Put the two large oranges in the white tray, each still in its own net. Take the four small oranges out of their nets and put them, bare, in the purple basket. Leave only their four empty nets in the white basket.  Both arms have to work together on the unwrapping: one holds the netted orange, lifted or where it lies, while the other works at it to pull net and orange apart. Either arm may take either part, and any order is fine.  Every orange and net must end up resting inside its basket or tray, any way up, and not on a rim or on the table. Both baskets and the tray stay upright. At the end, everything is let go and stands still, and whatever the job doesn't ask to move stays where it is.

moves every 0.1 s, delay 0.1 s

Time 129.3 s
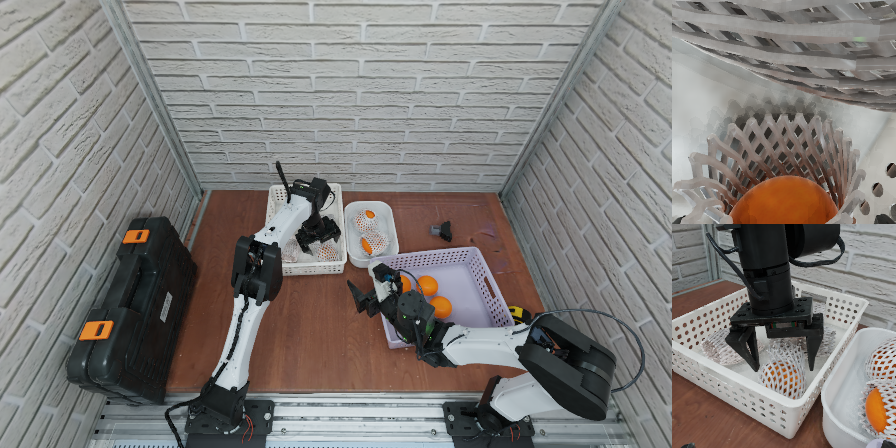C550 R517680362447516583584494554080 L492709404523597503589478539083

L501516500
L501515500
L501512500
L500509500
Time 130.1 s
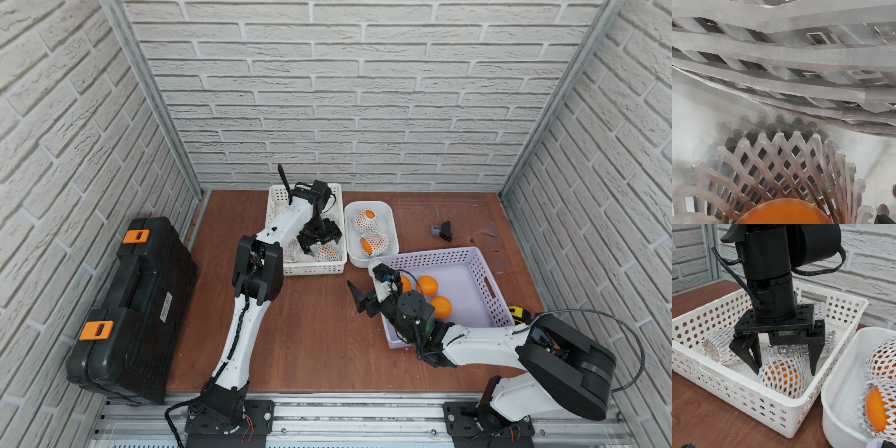C550 R517681362447516583584494554080 L492712405523597504589478539083

L499504498
L499502499
hold
hold
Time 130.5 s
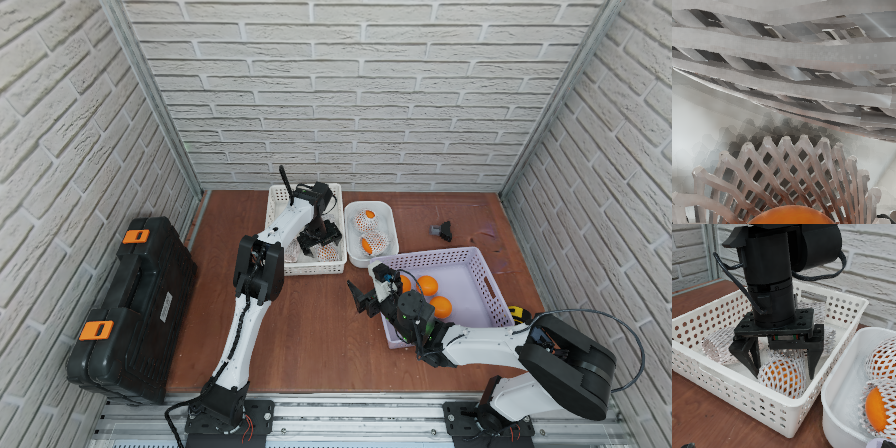C550 R517681362447516583584494554080 L492713405521598503590479538083

hold
L500500500500500500491
L500500500500500500491
L500500500500500500482
L500500500500500500482
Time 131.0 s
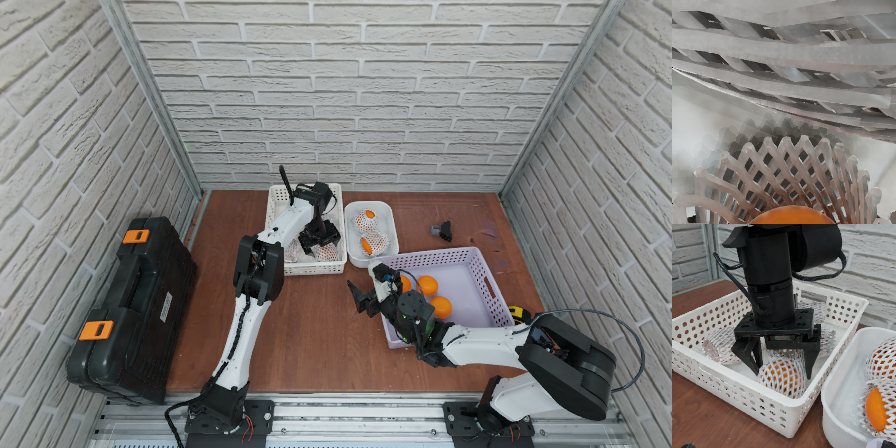C550 R517681362447516583584494554080 L492713405521598503590479538072

L500498500500499500482
L499497500500499500482
R499501501 L497487501500499500482
R497501502 L495477501501499499491
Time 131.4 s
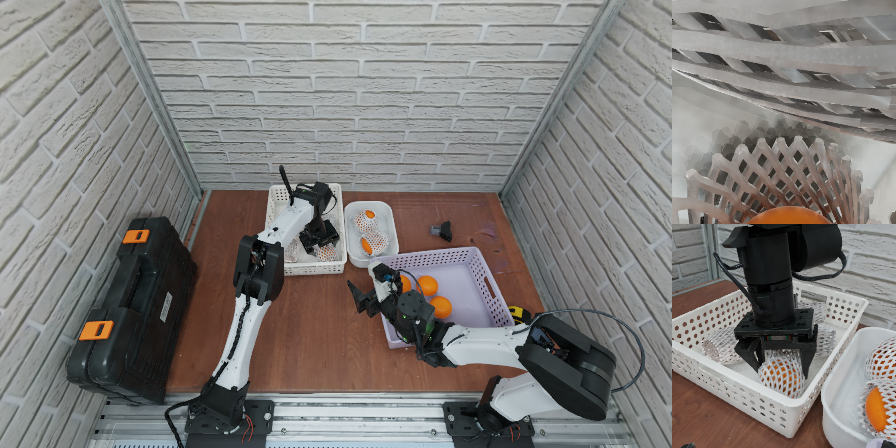C550 R517681362447516583584494554080 L492713405521598503590479538066

R495500505500501501500 L493463503502499498491
R493499507500501502500 L492453502503499497491
R494498506500501503500 L492456502503498497490
R494497506500502503500 L490453499504496494490
